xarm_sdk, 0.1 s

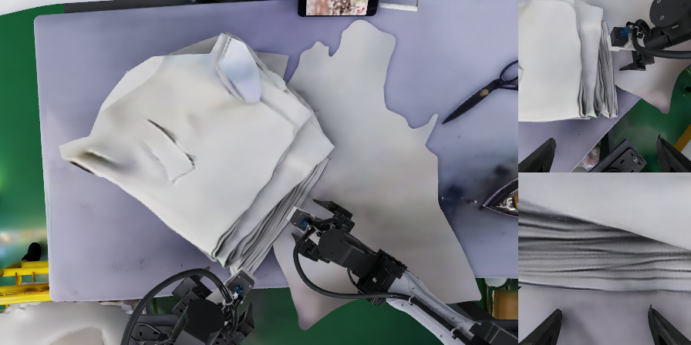R 265 73 17, 36 56 -75, 84 -54 1, 80. L 170 222 263, 36 -32 -88, -66 -75 0, 91. Camera 399 126 1219, -3 4 -100, 0 -100 -4
right.set_servo_cartesian([265.1, 72.7, 16.9, 179.5, -41.8, 57.8])
right.set_gripper_position(739)
left.set_servo_cartesian([170.4, 221.9, 263.4, -180.0, -28.8, -41.0])
left.set_gripper_position(839)

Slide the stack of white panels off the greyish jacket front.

right.set_servo_cartesian([270.9, 81.1, 35.5, 179.5, -44.6, 57.6])
right.set_gripper_position(742)
left.set_servo_cartesian([169.5, 221.0, 276.4, -179.8, -31.2, -42.0])
left.set_gripper_position(850)
